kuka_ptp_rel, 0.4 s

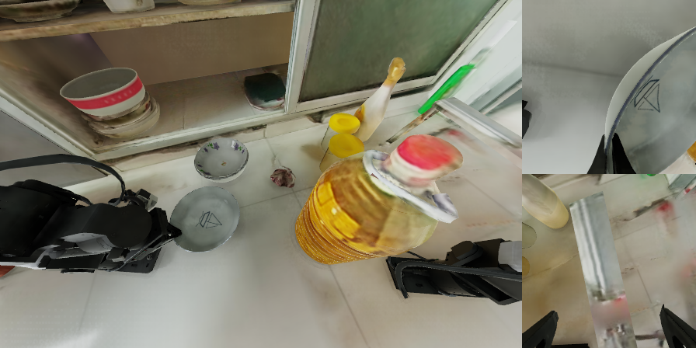R joints -41 90 111 -88 -16 -36, 271 -573 324, 48 -4 -88, -3 -100 3, 92. L joints -83 48 27 -53 -12 -116, 53 242 69, 24 -27 -93, 53 -77 36, 3. Camera -20 6 459, 56 6 -82, 6 -100 -3

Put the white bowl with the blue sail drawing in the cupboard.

L: PTP_REL {A1 0.52, A2 0.63, A3 0.79, A4 -0.34, A5 0.34, A6 0.37}
L: GRIP(0.0)
